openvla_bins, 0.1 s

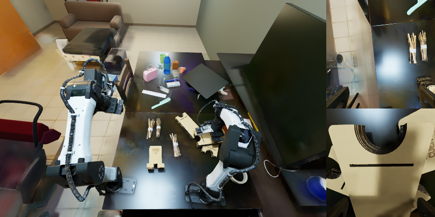R 297 169 811, -3 66 75, -14 -75 65, 93. L -251 3 642, 3 25 97, 100 9 -5, 94. Camera 798, 3 -64 -77

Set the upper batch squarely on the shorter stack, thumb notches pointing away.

128 128 129 128 128 128 255 128 128 128 128 128 128 255
